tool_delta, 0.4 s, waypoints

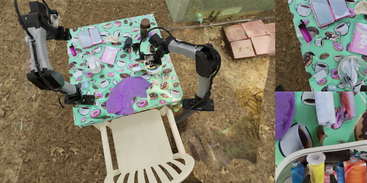R 91 921 559, -35 94 -3, -10 -1 99, 24. L -427 696 601, 2 89 45, 100 -2 -2, 93. Camera 997, 0 93 36, 100 0 0

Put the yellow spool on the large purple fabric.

R498496515502497500501 L500500500
